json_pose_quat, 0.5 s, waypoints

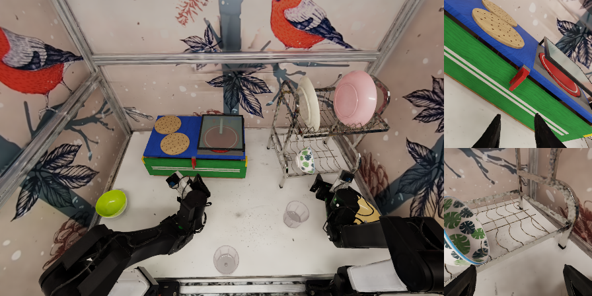R 350 -365 111, 91 -33 -24, -36 -93 -7, 90. L 340 167 151, 97 8 -23, 20 -80 56, 35. Camera -48 61 797, 64 0 -77, -1 -100 -1
{"right": {"position": [0.350, -0.365, 0.111], "rotation": [0.086, 0.771, -0.164, 0.610], "gripper": 0.090}, "left": {"position": [0.340, 0.167, 0.151], "rotation": [0.162, 0.738, 0.269, 0.598], "gripper": 0.035}}

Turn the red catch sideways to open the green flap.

{"right": {"rotation": [0.086, 0.770, -0.164, 0.610]}, "left": {"position": [0.365, 0.173, 0.169], "rotation": [0.098, 0.734, 0.098, 0.665], "gripper": 0.036}}
